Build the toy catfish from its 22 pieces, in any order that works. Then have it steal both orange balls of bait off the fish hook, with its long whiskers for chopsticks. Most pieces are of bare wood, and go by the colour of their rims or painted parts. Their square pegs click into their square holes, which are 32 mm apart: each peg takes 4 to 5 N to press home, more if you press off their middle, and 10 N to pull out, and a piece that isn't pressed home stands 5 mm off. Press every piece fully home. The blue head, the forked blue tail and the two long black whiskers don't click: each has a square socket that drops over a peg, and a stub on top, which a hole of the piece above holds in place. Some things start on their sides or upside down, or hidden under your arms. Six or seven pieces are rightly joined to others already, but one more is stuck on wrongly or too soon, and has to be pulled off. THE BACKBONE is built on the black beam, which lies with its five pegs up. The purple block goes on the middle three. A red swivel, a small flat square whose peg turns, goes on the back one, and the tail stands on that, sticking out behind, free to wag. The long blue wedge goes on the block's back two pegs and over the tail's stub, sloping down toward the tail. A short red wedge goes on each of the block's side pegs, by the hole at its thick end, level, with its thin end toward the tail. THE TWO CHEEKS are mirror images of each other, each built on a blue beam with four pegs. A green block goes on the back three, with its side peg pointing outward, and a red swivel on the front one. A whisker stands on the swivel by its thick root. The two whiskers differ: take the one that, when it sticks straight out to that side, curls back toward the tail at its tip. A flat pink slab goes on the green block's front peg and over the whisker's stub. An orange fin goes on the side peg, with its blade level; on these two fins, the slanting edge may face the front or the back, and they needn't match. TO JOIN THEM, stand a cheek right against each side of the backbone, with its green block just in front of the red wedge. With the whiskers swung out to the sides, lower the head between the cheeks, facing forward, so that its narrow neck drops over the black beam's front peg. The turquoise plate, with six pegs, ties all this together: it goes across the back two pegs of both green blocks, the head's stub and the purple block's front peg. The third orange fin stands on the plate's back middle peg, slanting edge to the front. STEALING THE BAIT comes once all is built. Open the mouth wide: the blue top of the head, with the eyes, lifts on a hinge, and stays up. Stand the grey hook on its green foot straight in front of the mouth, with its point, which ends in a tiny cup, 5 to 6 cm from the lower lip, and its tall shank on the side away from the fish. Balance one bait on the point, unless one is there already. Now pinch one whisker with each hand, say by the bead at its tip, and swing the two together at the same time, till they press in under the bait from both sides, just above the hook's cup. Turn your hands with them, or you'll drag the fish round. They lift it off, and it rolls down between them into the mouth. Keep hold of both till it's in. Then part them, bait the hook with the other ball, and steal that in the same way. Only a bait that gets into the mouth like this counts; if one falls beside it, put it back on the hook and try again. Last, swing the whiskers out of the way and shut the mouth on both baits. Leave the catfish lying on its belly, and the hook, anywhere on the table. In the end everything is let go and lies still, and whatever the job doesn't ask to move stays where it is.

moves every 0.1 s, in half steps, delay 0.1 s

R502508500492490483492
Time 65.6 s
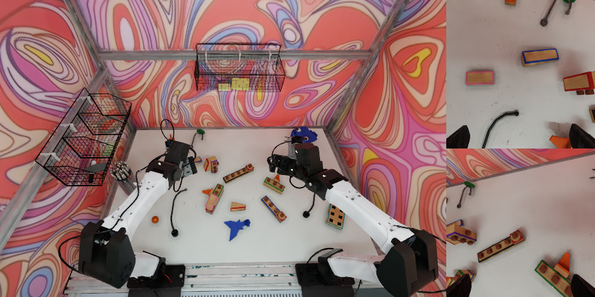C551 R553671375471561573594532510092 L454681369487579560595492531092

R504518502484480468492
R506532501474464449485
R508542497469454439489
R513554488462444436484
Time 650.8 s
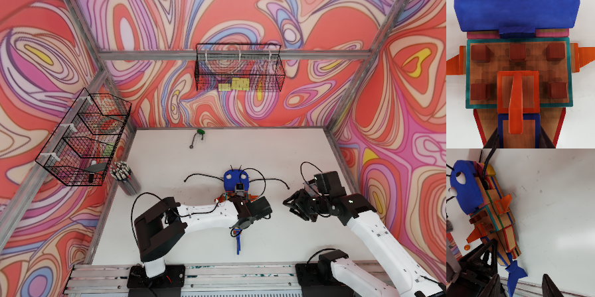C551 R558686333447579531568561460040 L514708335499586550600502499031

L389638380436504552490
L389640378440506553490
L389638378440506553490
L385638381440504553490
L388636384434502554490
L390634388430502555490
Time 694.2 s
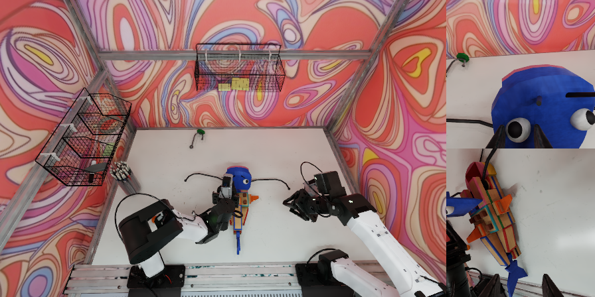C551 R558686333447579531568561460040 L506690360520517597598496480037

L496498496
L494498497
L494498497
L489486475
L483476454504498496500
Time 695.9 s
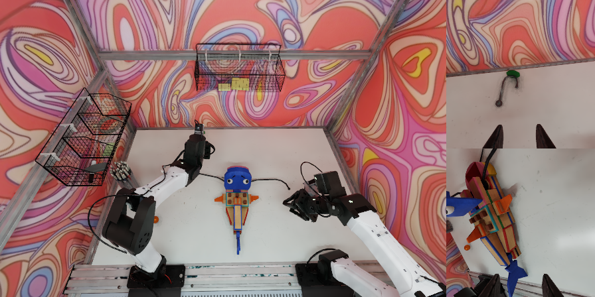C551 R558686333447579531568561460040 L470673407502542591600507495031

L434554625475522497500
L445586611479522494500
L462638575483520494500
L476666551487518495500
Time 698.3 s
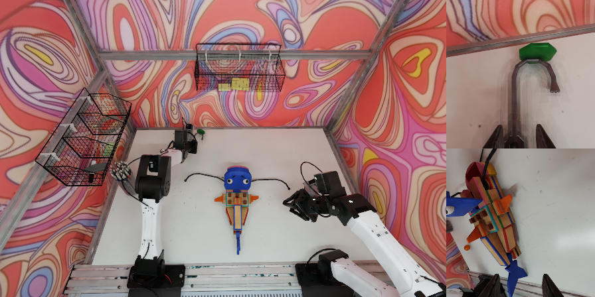C551 R558686333447579531568561460040 L457716435516559579598499481031

L491484509506500499500
L493488507
L496490504
L498490504
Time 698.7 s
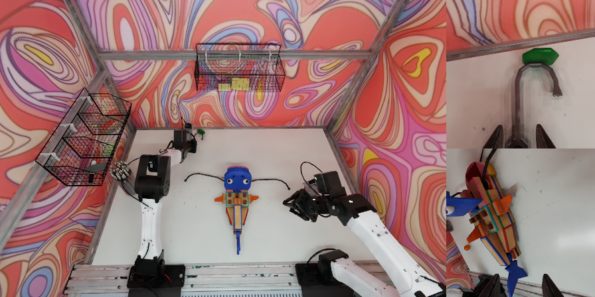C551 R558686333447579531568561460040 L456716436516557580598499481031

L498490504
L498490504
L498490504
L498492504
L498492504
L498492502
L498494502
L498494502
L500494502
L500494502
L500494502
L500494502
L500494502
L500494502
L500494502
L500496500
hold
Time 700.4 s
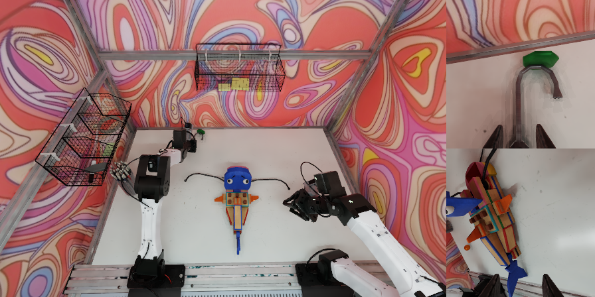C551 R558686333447579531568561460040 L456715437516557581598499481031

hold
L502502516502498502500
L504504532
L503508530
L505530522
L503548512490500501500
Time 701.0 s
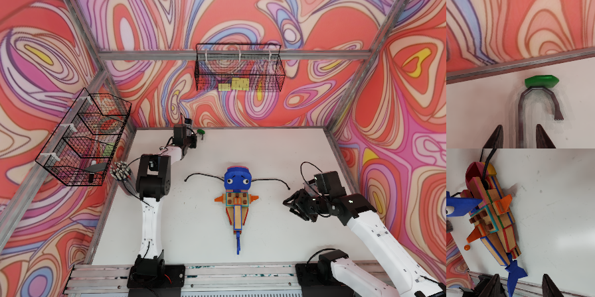C551 R558686333447579531568561460040 L457711443516552584598500481031

L505552511490500501500
L504546504490500501500
L504542502490498501500
L504538504492498501500
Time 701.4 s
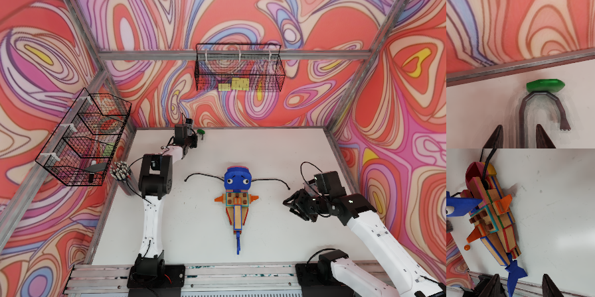C551 R558686333447579531568561460040 L457714445516553584598500481031

L505538505492498501500
L504544496490498501500
L503548488488498501500
L504544485488498501500
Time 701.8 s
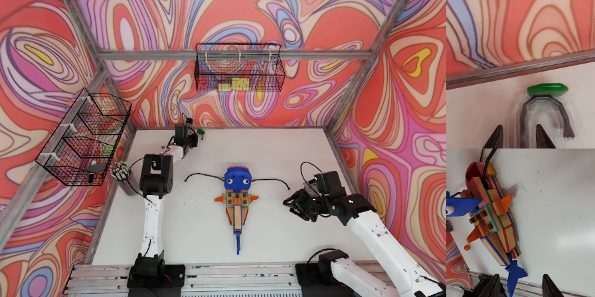C551 R558686333447579531568561460040 L457715447516552584598500481031

L504544485488500501500
L504544485488498501500
L504544485488498501500
L502542486488498501500
L504542485488500501500
L504542485488500501500
L502542486488498501500
L502542486488498501500
L504542485488498501500
L504542485488498501500
L504542485488498501500
L502542486488498501500
L504542485490500501500
L503538488490500501500
L505534487490500501500
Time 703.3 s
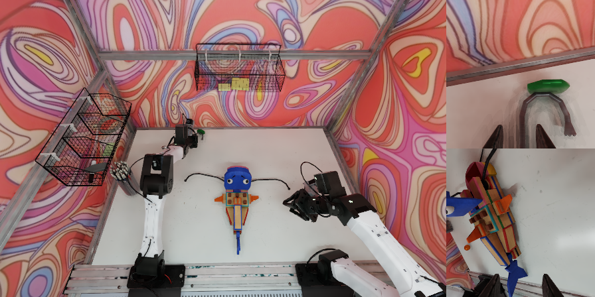C551 R558686333447579531568561460040 L457716446516553583598500481031

L505532487492500501500
L503532490492500501500
L503532490492498501500
L503532490492498501500
L503530490492498501500
L503530490492500501500
L503530490492500501500
L505530489492500501500
L505530489492500501500
L503530490492500501500
L503530490492500501500
L505532489492498501500
L505532487492498501500
L503532488492498501500
L503532488492498501500
L503532488492498501500
L503532488492500501500
L503532488492500501500
L503532488492498501500
L505532487492498501500
L503532488492498501500
L503532488492498501500
L503532488492498501500
L501532488492500501500
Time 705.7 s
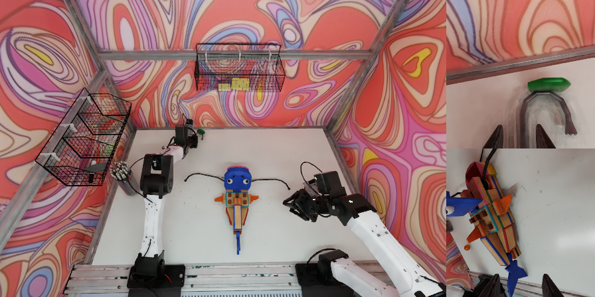C551 R558686333447579531568561460040 L457717446516554583598500481031

L501530488492500501500
L501530488492500501500
L503530490492500501500
L503530490492500501500
L503528490492500501500
L503526490492500501500
L503524490494500501500
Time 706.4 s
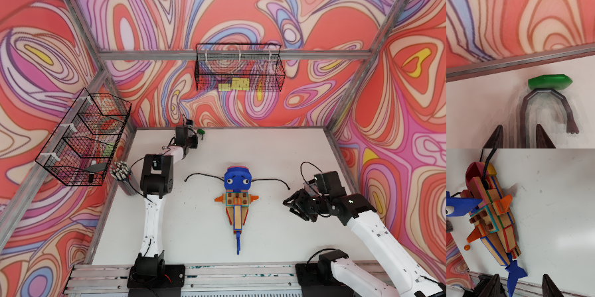C551 R558686333447579531568561460040 L457718446516554582598500481031

L503522490494500501500
L503522490
L503522490
L501522490
L501522490
L501520492
L501516494
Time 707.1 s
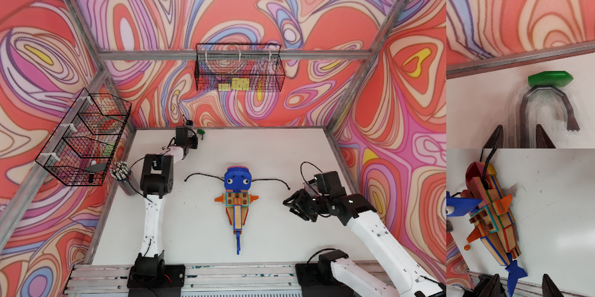C551 R558686333447579531568561460040 L457718445516555582598500481031

L501516494
L501516494
L501516494
L501516494
L501516494
L501514494
L502510496
L500504498
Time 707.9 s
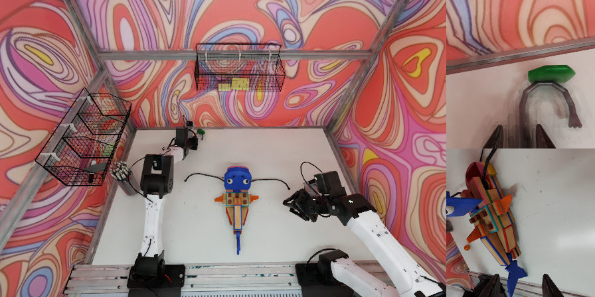C551 R558686333447579531568561460040 L457720444515557581598500482031

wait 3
L504498500
L506498501
L506498501
L506498501
L504496502
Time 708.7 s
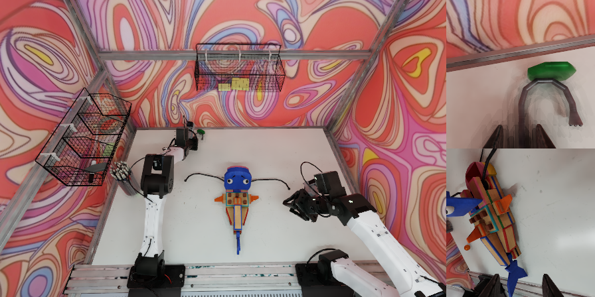C551 R558686333447579531568561460040 L457721444515557581598500482031

L504496502
L502496502
L502496502
L502496502
L502496502
L502496502
L502496502
L502496502
L502496502
L500496502
L500496502
L500496502
L500496502502500500495
L500496502502500500495
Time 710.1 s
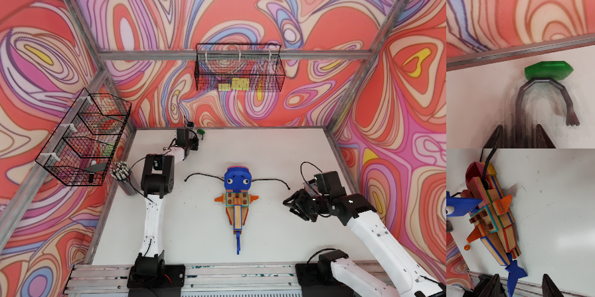C551 R558686333447579531568561460040 L457721444515557581598500481029

L500496502502500500494
L500496502500500500494
L500496502502500500494
L500496502502500500494
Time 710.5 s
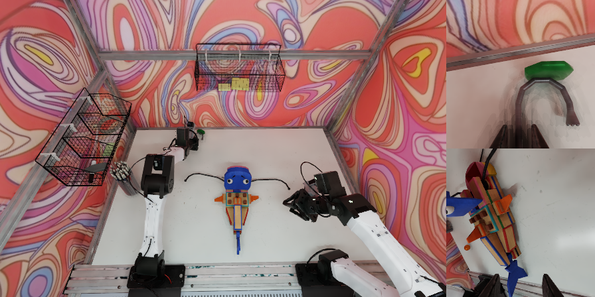C551 R558686333447579531568561460040 L457721444515557581598500481021

L500496502502500500494
L500496502500500500494
L500496502502500500494
L500496502502500500495
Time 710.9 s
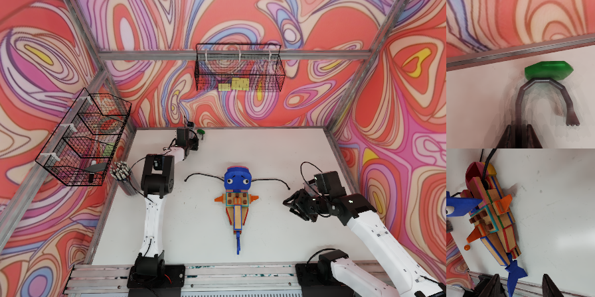C551 R558686333447579531568561460040 L457721444515557581598500481012

L500496502502500500495
L500496502502500500495
L498496502500500500495
L500496502500500498495
